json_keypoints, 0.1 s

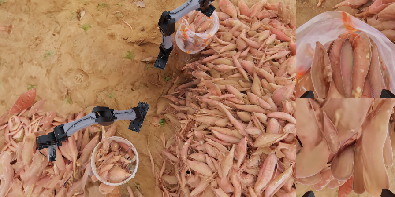R -439 -636 317, -54 -32 -78, -62 -48 63, 80. L 173 535 420, 12 45 -88, 96 -27 -1, 80. Camera 184 -555 1723, -11 28 -96, 93 36 0
{"right": {"points": [-373.2, -598.0, 410.7, -407.7, -612.1, 286.2, -469.3, -659.5, 348.6]}, "left": {"points": [158.3, 480.9, 526.0, 220.6, 521.7, 419.6, 124.7, 548.4, 420.2]}}

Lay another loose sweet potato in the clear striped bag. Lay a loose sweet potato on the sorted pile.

{"right": {"points": [-374.7, -598.8, 403.9, -407.6, -611.6, 278.9, -470.0, -659.8, 340.0]}, "left": {"points": [159.1, 482.4, 524.4, 221.4, 522.4, 417.6, 125.3, 549.5, 418.3]}}
